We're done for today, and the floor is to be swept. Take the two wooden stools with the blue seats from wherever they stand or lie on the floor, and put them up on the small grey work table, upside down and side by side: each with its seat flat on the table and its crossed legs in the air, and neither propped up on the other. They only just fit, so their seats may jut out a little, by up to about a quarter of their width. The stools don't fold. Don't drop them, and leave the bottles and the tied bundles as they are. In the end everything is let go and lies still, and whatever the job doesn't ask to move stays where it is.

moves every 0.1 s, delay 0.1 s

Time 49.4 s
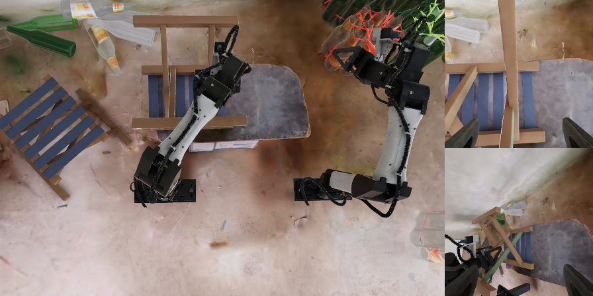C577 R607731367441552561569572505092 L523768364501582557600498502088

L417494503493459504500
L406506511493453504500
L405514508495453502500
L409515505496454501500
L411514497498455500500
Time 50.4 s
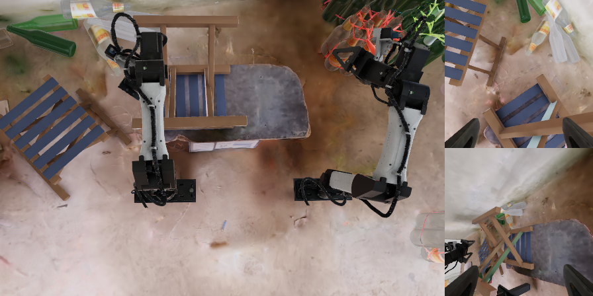C577 R607731367441552561569572505092 L457764360459586530544490589088

L421526474496455499500
L421526476497454499500
L420529480497454500500
L420531481497455501500
L423540481495457501500
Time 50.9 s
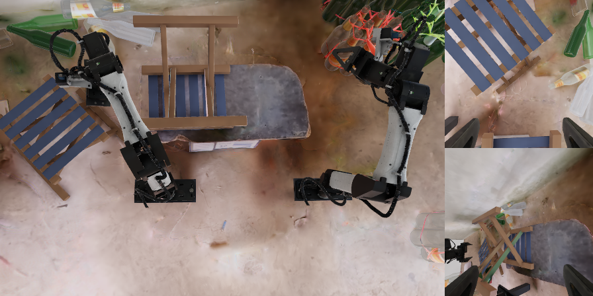C577 R607731367441552561569572505092 L422774351455589500480490597088

L426546480494460501500
L435553479492465501500
L443555479492469502500
L455553482492476502500
L462550486493482503500
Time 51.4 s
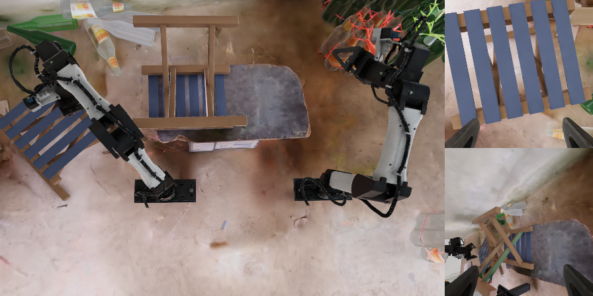C577 R607731367441552561569572505092 L397794343465590476440498580088

L471543490493488504500
L477539493494492504500
L484526496495495504500
L488517497496497504500
L491511495495498504500
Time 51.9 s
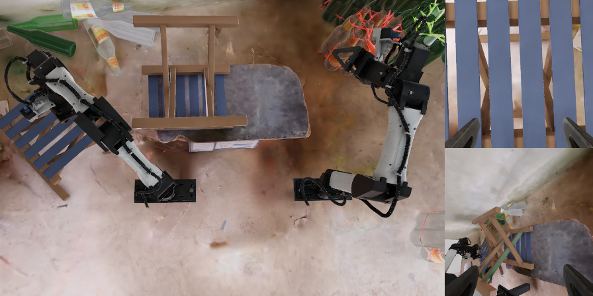C577 R607731367441552561569572505092 L392805342468590471433500574088

L492510494495498503500
L493510494494498503500
L493510493494498503500
L494509494495498502500
L496506496497499502500
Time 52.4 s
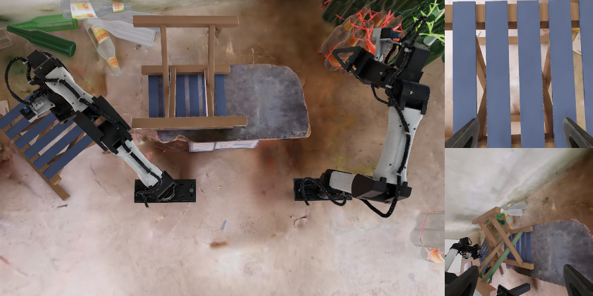C577 R607731367441552561569572505092 L390807341466588468432500573088

L498502498
hold
hold
hold
hold
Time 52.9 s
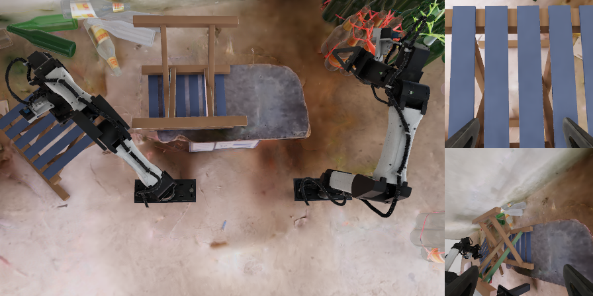C577 R607731367441552561569572505092 L389808340464587466431500573088

hold
hold
hold
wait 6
L500501499
L501503496500500499500
